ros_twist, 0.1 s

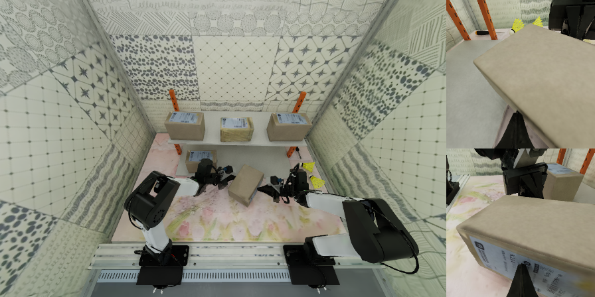R 256 -125 106, 18 94 -30, 98 -18 3, 0. L 324 -3 99, 22 -92 -34, -98 -19 -11, 0. Camera -36 57 783, 63 0 -77, 0 -100 0

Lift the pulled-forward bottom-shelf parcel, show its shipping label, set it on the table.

right_twist: {linear: {x: -0.065, y: 0.101, z: -0.052}, angular: {x: -0.12, y: 0.06, z: 0.13}}
right_gripper: {position: 0.000}
left_twist: {linear: {x: -0.037, y: 0.061, z: -0.066}, angular: {x: 0.21, y: 0.00, z: -0.31}}
left_gripper: {position: 0.000}
